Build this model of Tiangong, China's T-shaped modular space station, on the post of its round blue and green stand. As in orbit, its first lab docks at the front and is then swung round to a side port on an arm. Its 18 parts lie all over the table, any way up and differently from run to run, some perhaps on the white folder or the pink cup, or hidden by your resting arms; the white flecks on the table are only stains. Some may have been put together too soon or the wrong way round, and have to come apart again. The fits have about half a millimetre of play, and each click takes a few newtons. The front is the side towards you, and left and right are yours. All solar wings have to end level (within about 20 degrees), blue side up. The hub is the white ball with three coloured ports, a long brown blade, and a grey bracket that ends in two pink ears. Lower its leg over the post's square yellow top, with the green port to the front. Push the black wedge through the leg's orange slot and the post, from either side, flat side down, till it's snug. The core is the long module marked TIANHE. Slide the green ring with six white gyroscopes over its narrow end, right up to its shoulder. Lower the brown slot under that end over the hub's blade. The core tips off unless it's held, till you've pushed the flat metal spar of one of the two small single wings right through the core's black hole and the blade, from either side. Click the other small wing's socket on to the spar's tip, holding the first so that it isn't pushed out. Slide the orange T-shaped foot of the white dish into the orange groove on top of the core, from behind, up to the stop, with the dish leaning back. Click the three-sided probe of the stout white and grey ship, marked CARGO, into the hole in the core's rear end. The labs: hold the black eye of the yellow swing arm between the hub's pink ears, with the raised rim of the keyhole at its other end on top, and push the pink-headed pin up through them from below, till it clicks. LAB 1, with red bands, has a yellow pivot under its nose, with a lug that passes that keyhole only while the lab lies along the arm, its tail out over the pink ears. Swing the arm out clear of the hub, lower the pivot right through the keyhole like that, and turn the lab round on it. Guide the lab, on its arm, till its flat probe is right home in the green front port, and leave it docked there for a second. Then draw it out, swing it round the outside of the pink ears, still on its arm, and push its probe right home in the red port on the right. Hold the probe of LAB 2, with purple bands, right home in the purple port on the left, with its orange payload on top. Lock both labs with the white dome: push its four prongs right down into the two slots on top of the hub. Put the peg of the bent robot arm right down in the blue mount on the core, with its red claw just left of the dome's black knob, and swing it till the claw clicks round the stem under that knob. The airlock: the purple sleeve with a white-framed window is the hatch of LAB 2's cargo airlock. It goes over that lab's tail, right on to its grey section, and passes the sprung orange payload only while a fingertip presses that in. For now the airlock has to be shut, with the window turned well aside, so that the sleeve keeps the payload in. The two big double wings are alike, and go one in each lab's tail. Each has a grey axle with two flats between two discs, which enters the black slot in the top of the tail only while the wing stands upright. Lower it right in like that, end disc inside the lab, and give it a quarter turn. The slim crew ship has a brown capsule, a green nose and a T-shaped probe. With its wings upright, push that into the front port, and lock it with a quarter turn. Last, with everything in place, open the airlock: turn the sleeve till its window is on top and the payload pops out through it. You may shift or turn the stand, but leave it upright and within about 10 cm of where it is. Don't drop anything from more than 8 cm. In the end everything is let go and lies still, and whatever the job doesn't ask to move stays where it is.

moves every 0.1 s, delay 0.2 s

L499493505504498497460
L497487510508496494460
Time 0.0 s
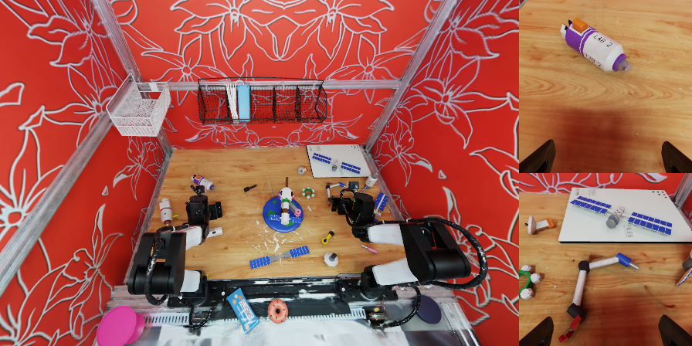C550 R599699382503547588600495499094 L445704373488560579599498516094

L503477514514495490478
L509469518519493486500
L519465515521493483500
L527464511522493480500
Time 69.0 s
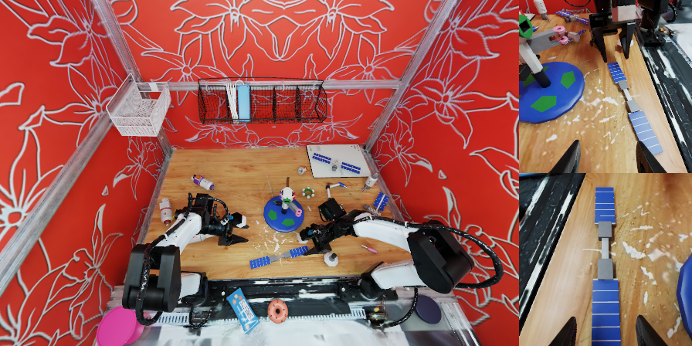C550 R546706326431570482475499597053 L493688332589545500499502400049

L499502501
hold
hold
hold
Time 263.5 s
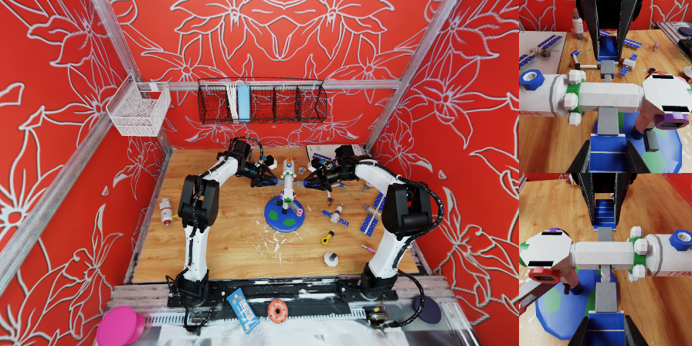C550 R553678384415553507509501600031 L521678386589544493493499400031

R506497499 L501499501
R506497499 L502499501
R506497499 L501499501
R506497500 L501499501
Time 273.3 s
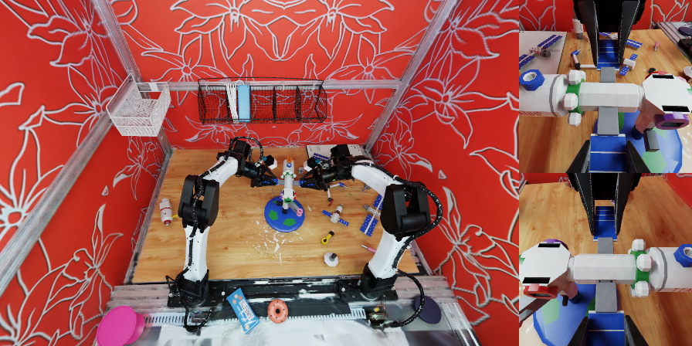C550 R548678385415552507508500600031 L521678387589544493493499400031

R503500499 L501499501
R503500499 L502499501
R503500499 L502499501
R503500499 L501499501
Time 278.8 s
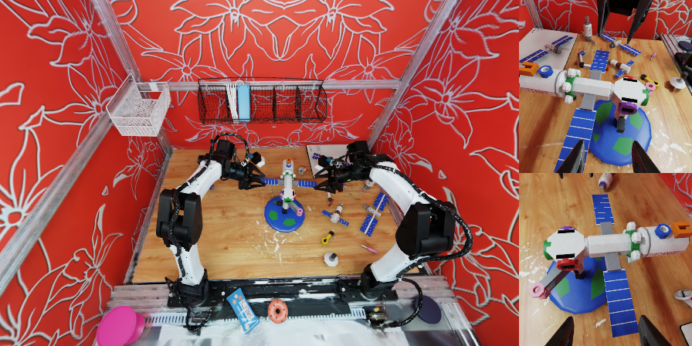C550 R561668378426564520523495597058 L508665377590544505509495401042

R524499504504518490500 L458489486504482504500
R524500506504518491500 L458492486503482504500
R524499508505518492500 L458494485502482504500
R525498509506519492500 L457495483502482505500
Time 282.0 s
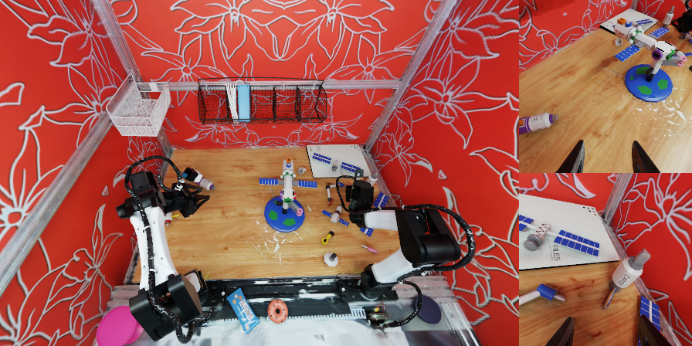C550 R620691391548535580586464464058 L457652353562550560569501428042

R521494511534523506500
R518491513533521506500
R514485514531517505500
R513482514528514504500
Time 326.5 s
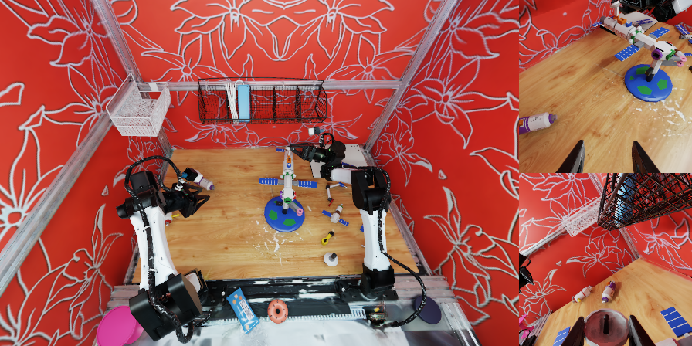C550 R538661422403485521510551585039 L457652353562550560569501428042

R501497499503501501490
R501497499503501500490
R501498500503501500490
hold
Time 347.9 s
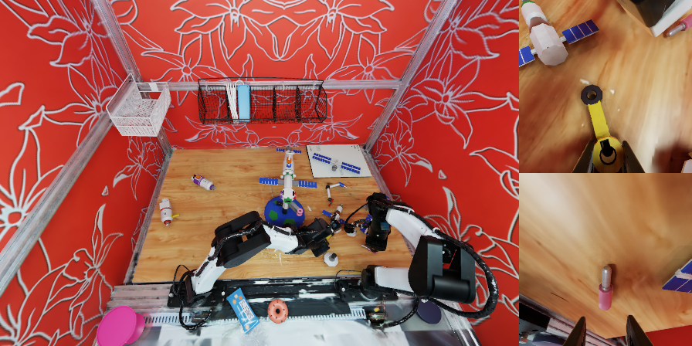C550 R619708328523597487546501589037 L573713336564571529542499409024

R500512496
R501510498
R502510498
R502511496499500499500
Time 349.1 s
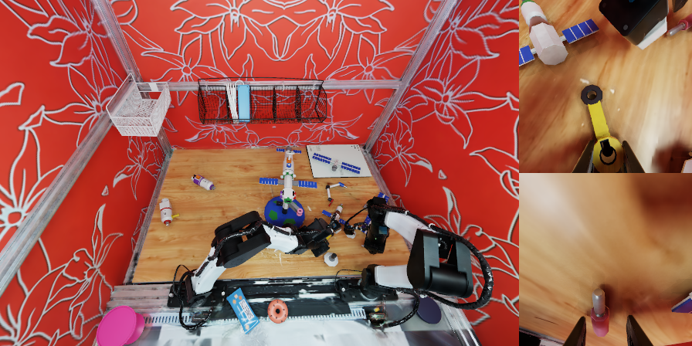C550 R620715328523597489549499587037 L573713336564571529542499409024

R500502497
hold
hold
hold
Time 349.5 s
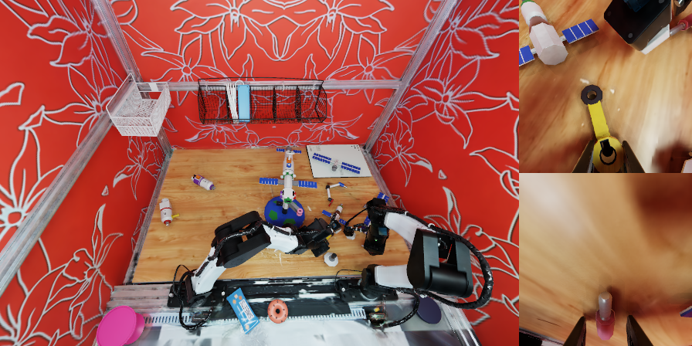C550 R620715327523597488549500587037 L573713336564571529542499409024

hold
R500500500500500500464
R500500500500500500464
R500500500500500500485
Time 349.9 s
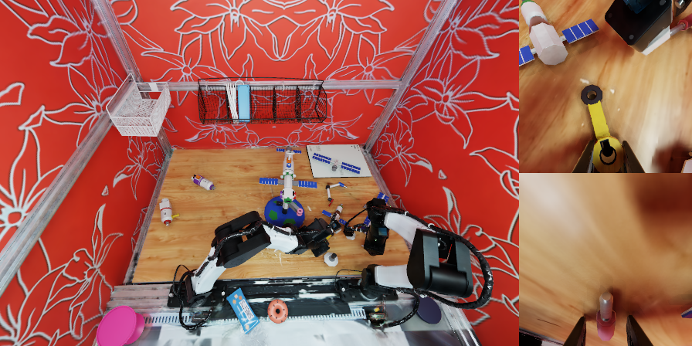C550 R620715327523597488548500588026 L573713336564571529542499409024

R500500500500500500489
R500500500500500500489
R500500500500500500489
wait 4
L500493500
L500487499
R499492499 L497480500
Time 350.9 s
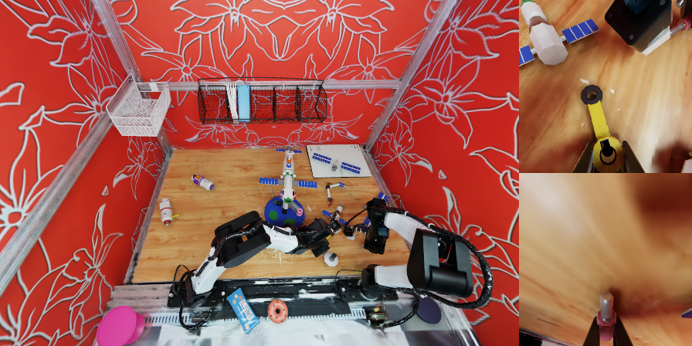C550 R620715327523597488548500588013 L573713336564571529542499409024

R498485499500500501490 L494474501
R494478501501500505490 L483476502
R490473505502499508490 L473482503500501501490
R484477509504498512490 L460491505500502503490
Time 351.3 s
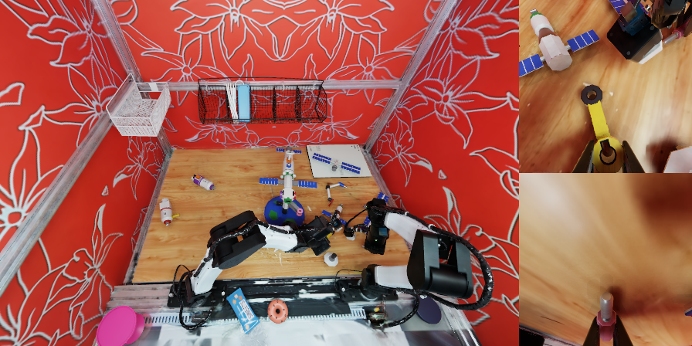C550 R620714326522597487548501588013 L572707336564571529542499409024

R479484508505497516490 L449502507499503505490
R478490506504497517490 L452509505498503506490
R478491509505497517490 L453508503498504506490
R477491514507497518490 L455505501499505505490
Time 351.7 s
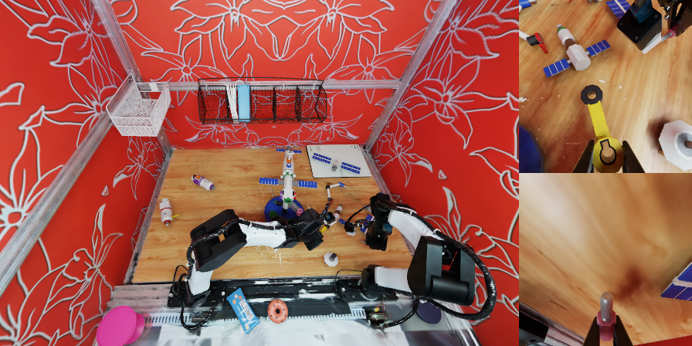C550 R617709329514598490546502589013 L562699338566569530542499409024

R476491517509497518490 L451504501499505505490
R481492514507498515490 L462506500499504504490
R480492514507497515490 L462506500498505504490
R480491516508497516490 L460508499497506505490
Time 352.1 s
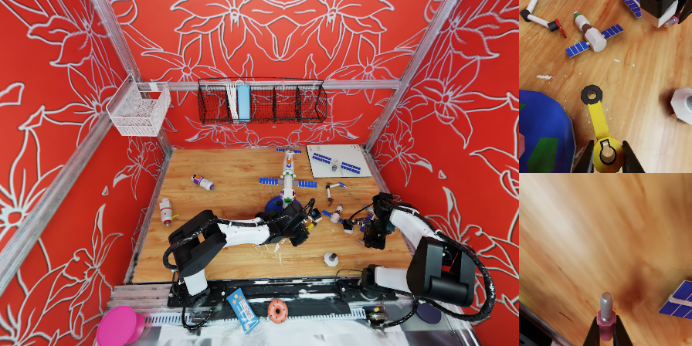C550 R612709330500600494543505590013 L549696340565570529540500408024

R478491517509497518490 L451508499497506506490
R481491515507498515490 L461508498497505505490
R480491517508498516490 L462507496497507504490
R479490519509497517490 L461506498497508504490
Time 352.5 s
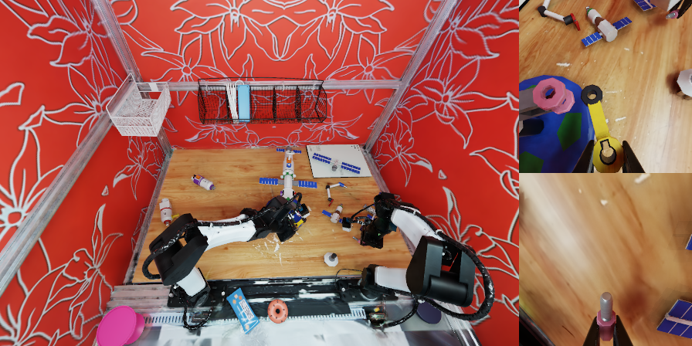C550 R607708332488599498540507591013 L538692342566570527537501407024

R477490520510497519490 L453504501497508504490
R482490518508498515490 L465507497497507504490
R478489520510497518490 L478504495496512503490
R473488522511497521490 L487503495495515502490
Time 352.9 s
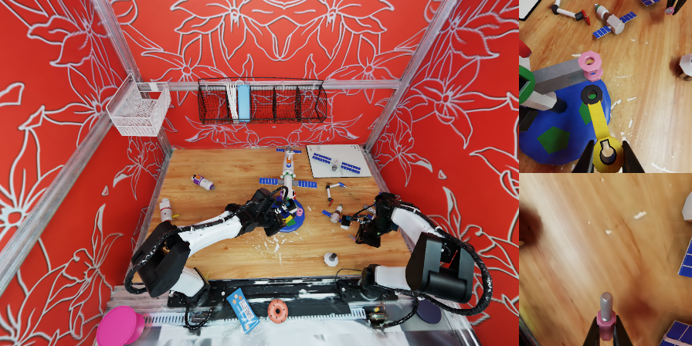C550 R603708334475597500537509593013 L527688345566570526535502406024

R468487525512496525490 L504502498495515500490
R465486526513496528490 L523498503497513498490
R463485526514496529490 L525505498496510499490
R462484527515495530490 L515511495495507501490
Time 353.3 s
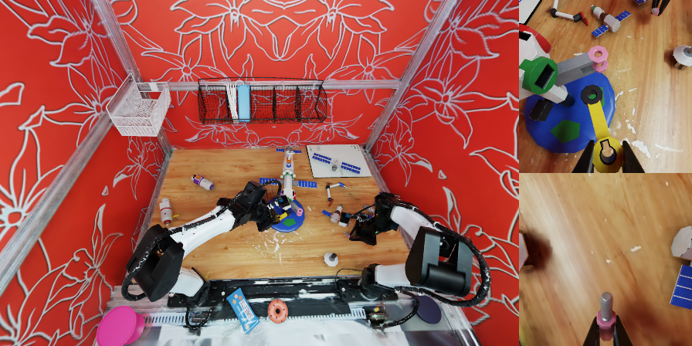C550 R596707338459591504532510594013 L523684347569570520526503403024

R462484526514495531490 L506512493496504501490
R462484524513495531490 L503510495496503501490
R462483524514495531490 L503510496496503501490
R461481523515496531490 L503510496496503501490
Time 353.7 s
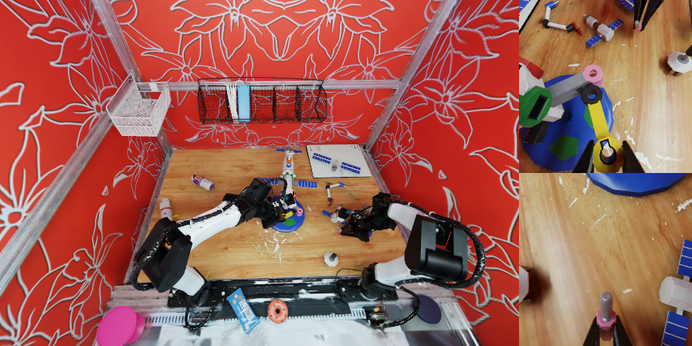C550 R588707343438578509526510596013 L528684347570569516521502402024

R470483518512497525490 L503510496497502501490
R473483516510498524490 L501507497
R476483516510498522490 L501503498
R475483515509498522490 L500502499
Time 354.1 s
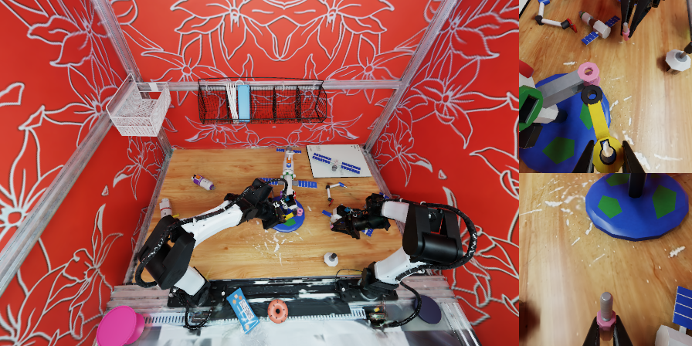C550 R579706348422562511519507598013 L528686347570570513519499402024

R480484512508498518490 L500502499
R483484510507499517490 L500502500
R485485509506499516490
R484485508505499516490
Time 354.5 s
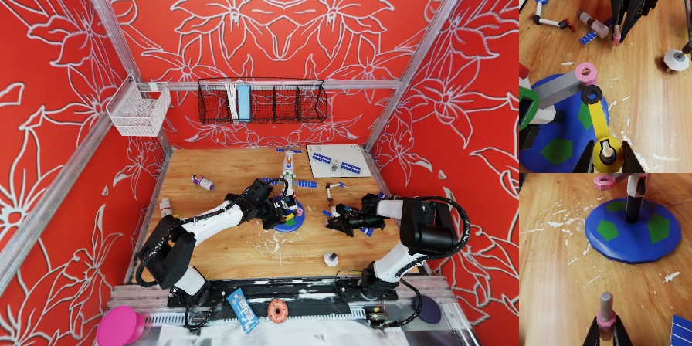C550 R575705351414550512516503599013 L528686346570570513519499402024

R484486508505499516490
R485485508505499515490
R485486507504499515490
R488486506503499514490
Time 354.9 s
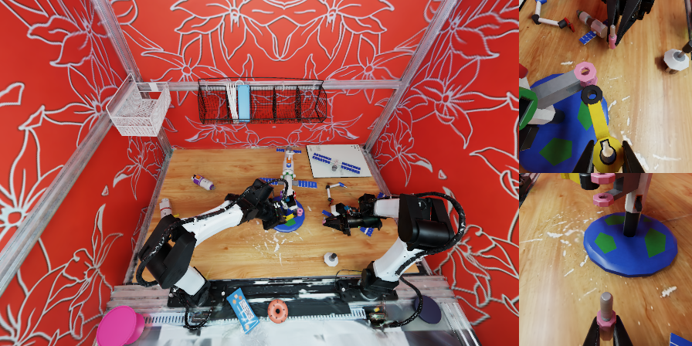C550 R572704352410542513514501599013 L529686346570570512519499402024

R490487504501500512490
R493488503500500510490
R494487503501500508490
R494488502500500508490
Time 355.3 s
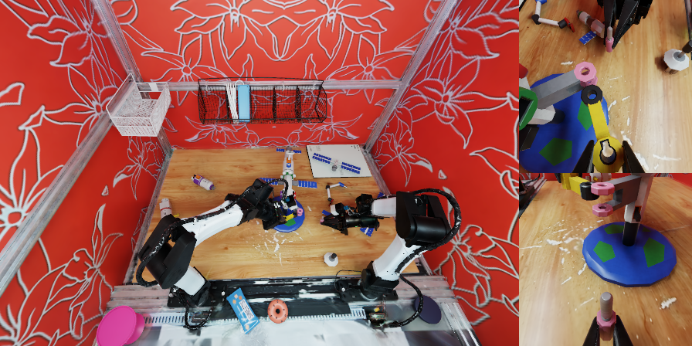C550 R570704353408537513513499599013 L529686346570570512519499402024

R494488502500500508490
R495490502500500507490
R497492502500501505490
R499495502500501503490
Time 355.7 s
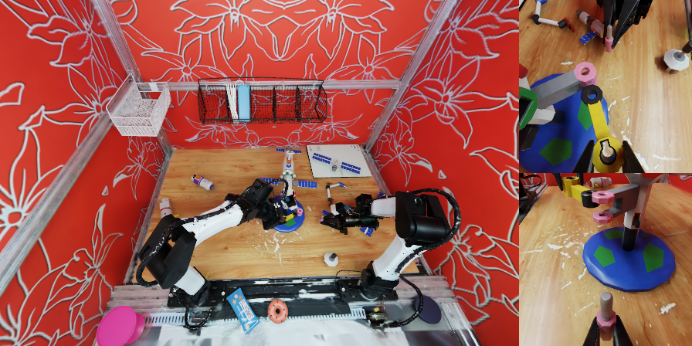C550 R569702353407533513513499599013 L529686346570570512519499402024

R500497502
hold
hold
hold
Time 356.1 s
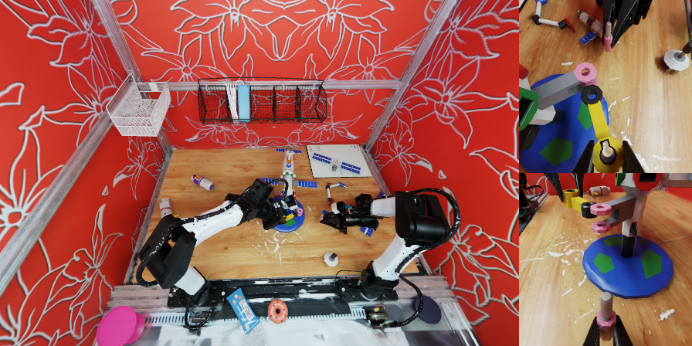C550 R568701354405530513514500599013 L529686346570570513519499402024

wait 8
L500501500
L500502500
hold
hold
hold
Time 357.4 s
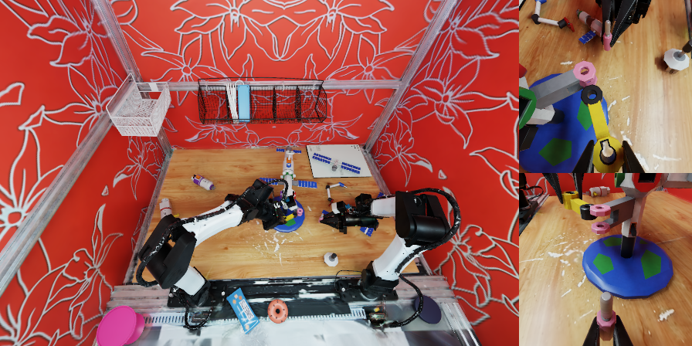C550 R568700354405529513514500599013 L529687346570570512519499402024

L501500501
L502500501
L502500501
L502499502500499500490
L503498502
L503498502
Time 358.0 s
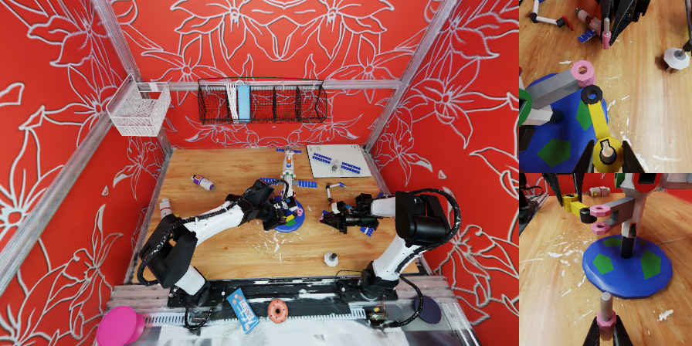C550 R568700354405529513514500599013 L529687346570570512518499402024

L503497503
L503497503500498499490
L503496503
L503496503
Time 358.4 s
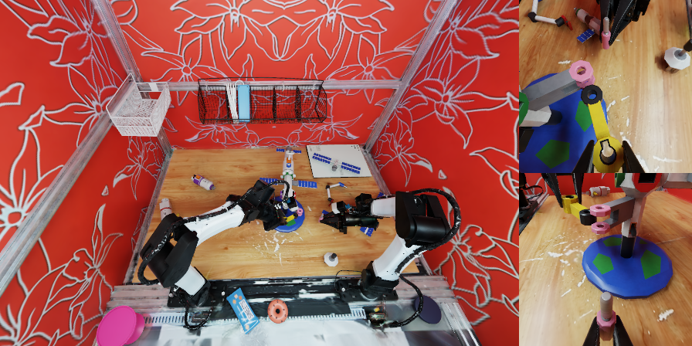C550 R568700354405530513514500599013 L529688346570571512518499402024

L502496503
L502496503
L502496503
L502496503
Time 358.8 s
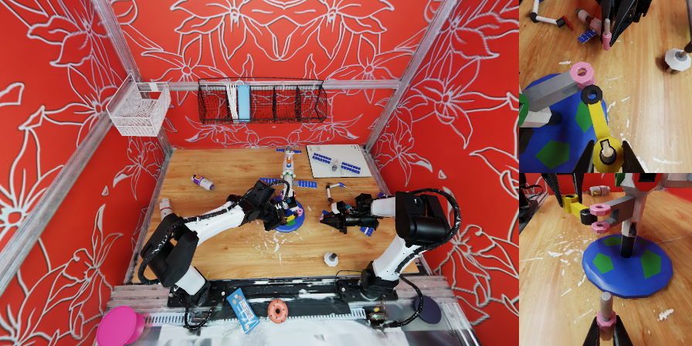C550 R568701354406530513514500599013 L530688346570571513519499402024

L501496503
L501496503
L502496503
L502496503
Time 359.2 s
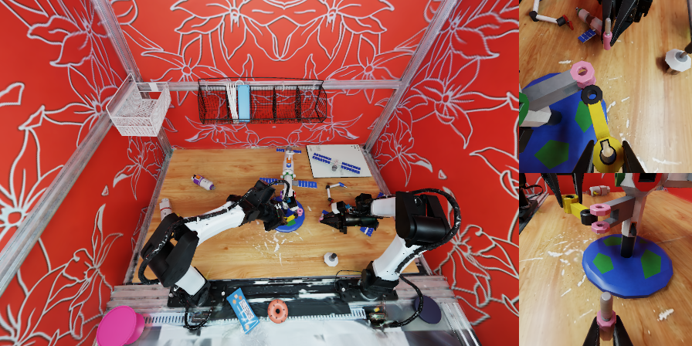C550 R568701354406530513514500599013 L530688346570571512520498402024

L501496503
L501496502
L501496502
L501496502
L501496502
L501497502
L502497502
L502497502
L501497502
L501498502
L502498501
L502498501
L501498501
L501498502
L502498501
L502498501
L501498500
L500499499
L498499499
L496500500500500500490
L496499500
L496497500
L496496500501501499490
L496495500
L496495500
L496496500
L496495500
L496495500
L496496500
L497496499
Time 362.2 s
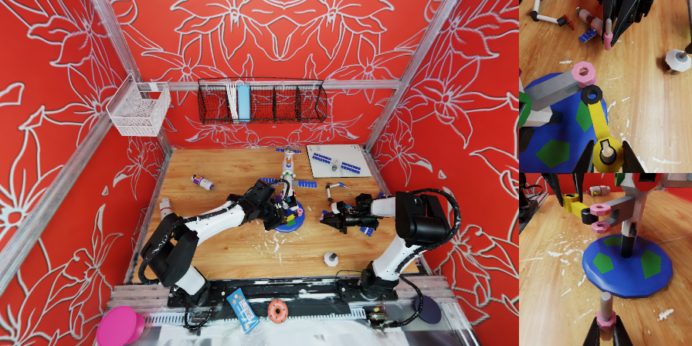C550 R568701354406530513514500599013 L529687346570571513520498402024

L498500496
L499500495
L499500495
L499501496
